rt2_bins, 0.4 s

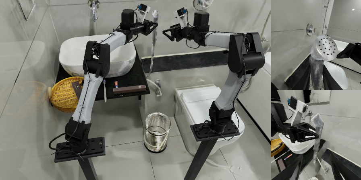R 461 -183 296, 75 63 -20, 64 -77 -2, 68. L 538 -123 296, 41 -91 -7, -90 -42 11, 30. Camera -445 141 773, 71 -11 -70, -16 -99 0

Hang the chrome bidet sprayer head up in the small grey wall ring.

0 128 128 128 127 129 128 73 128 123 126 135 128 121 255
